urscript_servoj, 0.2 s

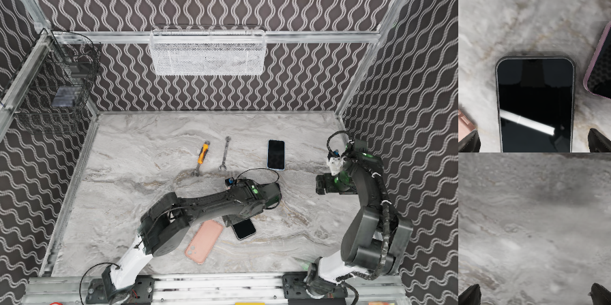R joints -19 89 67 -59 -3 -19, 288 -395 103, 15 0 -99, 0 -100 0, 90. L joints -64 129 105 -65 -16 -87, 236 -69 40, 25 12 -96, 40 -92 -1, 90. Camera -101 -9 935, 55 -3 -83, -2 -100 2
servoj([-0.3313, 1.5570, 1.1662, -1.0296, -0.0513, -0.3304]) # right
rq_move(8) # right
servoj([-1.1143, 2.2526, 1.8338, -1.1364, -0.2818, -1.5181]) # left
rq_move(8) # left

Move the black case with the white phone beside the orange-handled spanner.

rq_move(6) # right
servoj([-1.1092, 2.2659, 1.7877, -1.0696, -0.2800, -1.5125]) # left
rq_move(5) # left
